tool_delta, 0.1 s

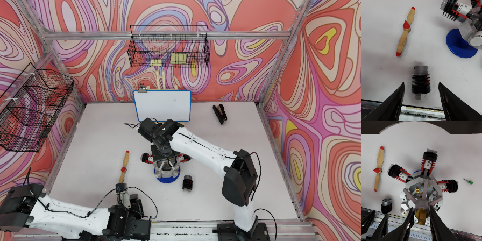R -63 702 386, -7 97 24, 96 0 28, 28. L -204 812 225, -5 76 65, 97 -11 20, 61. Camera 881, 0 77 64, 100 0 0

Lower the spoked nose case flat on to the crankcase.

R512498505499506503472 L500500500500500500501
